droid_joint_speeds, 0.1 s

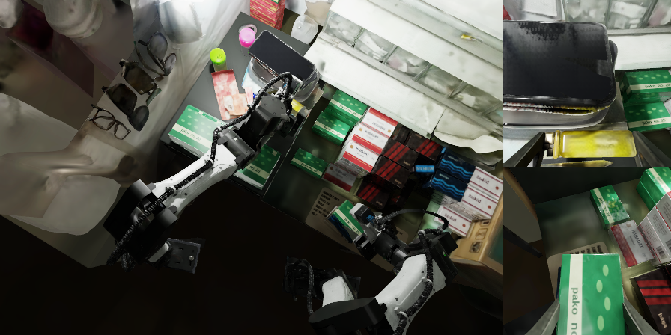R joints -50 73 42 -71 -44 -109, 182 -265 104, 44 56 -71, 80 -59 3, 51. L joints -33 102 68 3 -7 -5, 446 -39 167, 78 -37 -50, -42 -91 1, 81. Camera 105 -11 951, 19 4 -98, 20 -98 0

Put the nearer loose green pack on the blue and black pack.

[-0.02, -0.01, -0.11, 0.13, -0.01, 0.04, 0.47, 0.00, 0.00, 0.00, 0.00, 0.00, 0.00, 0.16]
